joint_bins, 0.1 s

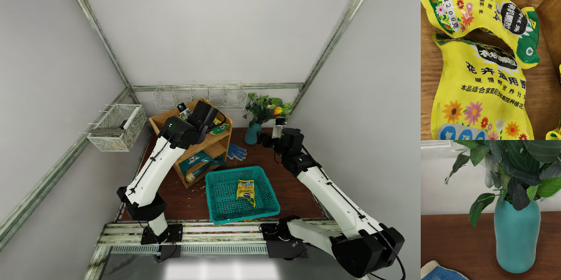R joints 13 70 64 -13 8 8, 405 -245 310, 94 5 -34, 2 -100 -9, 89. L joints -46 104 138 -81 -36 -61, 363 110 401, 80 6 -60, 36 -85 39, 87. Camera -40 57 789, 65 0 -76, -1 -100 -1

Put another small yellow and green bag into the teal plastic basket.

128 128 128 128 128 128 255 128 128 127 128 128 128 252
